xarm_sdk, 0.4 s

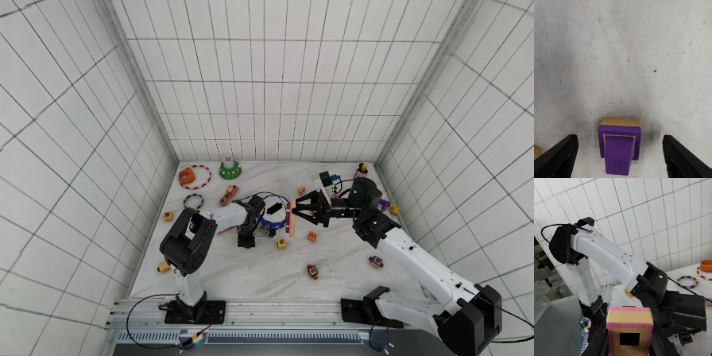R 215 -24 361, 5 100 -4, 95 -6 -30, 31. L 270 138 23, 5 -1 -100, -100 1 -5, 68. Camera -129 61 893, 65 0 -76, 0 -100 0
right.set_servo_cartesian([214.8, -24.3, 360.7, -97.8, -72.5, 4.6])
right.set_gripper_position(284)
left.set_servo_cartesian([270.0, 137.7, 22.8, -177.0, -0.8, -90.5])
left.set_gripper_position(623)

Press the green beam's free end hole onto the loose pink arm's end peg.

right.set_servo_cartesian([214.8, -24.3, 360.6, -97.8, -72.4, 4.6])
right.set_gripper_position(0)
left.set_servo_cartesian([261.2, 143.1, 48.6, -180.0, -0.5, -89.2])
left.set_gripper_position(651)
